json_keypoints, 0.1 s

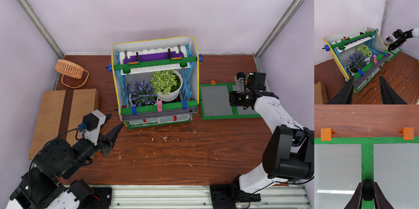R 412 -361 70, 47 1 -88, 2 -100 0, 20. L 206 140 341, 76 -61 -22, -62 -78 0, 45. Camera 9 11 875, 42 0 -91, -2 -100 -1
{"right": {"points": [355.9, -362.0, 176.2, 411.8, -341.0, 70.2, 412.6, -380.9, 70.3]}, "left": {"points": [114.2, 212.3, 367.4, 185.7, 113.9, 341.2, 226.3, 165.2, 341.2]}}

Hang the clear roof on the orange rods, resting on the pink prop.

{"right": {"points": [357.9, -362.2, 178.8, 415.1, -350.6, 73.5, 415.6, -370.6, 73.5]}, "left": {"points": [114.2, 212.2, 367.3, 185.4, 113.6, 341.1, 226.4, 165.1, 341.1]}}
